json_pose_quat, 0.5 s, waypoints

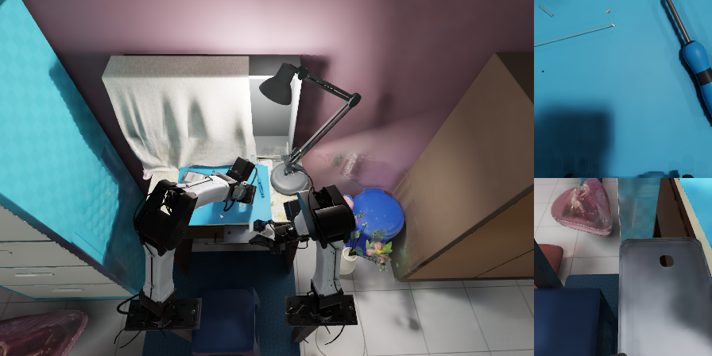R 226 -28 -8, -2 88 -47, 100 0 -4, 1. L 398 7 26, 44 -13 -89, -26 -97 2, 62. Camera -168 -46 977, 55 -3 -83, -3 -100 2
{"right": {"position": [0.226, -0.028, -0.008], "rotation": [0.376, -0.615, -0.598, -0.351], "gripper": 0.001}, "left": {"position": [0.398, 0.007, 0.026], "rotation": [0.039, 0.964, -0.124, 0.232], "gripper": 0.062}}

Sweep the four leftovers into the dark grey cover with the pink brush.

{"right": {"gripper": 0.000}, "left": {"position": [0.321, 0.027, 0.019], "rotation": [0.029, 0.969, -0.126, 0.213], "gripper": 0.022}}
